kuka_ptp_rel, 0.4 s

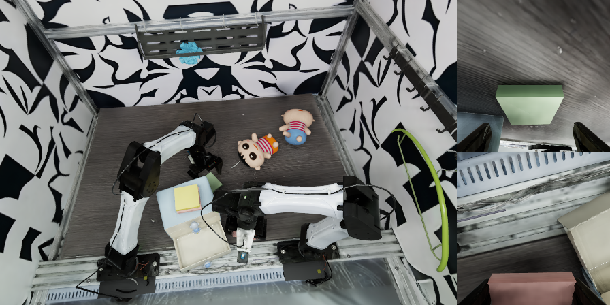R joints 72 79 54 -65 -7 -96, 51 -91 89, -11 5 -99, 23 97 2, 73. L joints -36 131 104 -72 25 -69, 294 14 33, -34 -26 -91, 59 -80 1, 78. Camera -170 -38 909, 55 -3 -83, -8 -100 -2

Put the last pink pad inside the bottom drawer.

R: PTP_REL {A1 8.09, A2 8.37, A3 10.33, A4 -2.87, A5 -2.22, A6 -1.88}
R: GRIP(59.0)
L: GRIP(77.2)
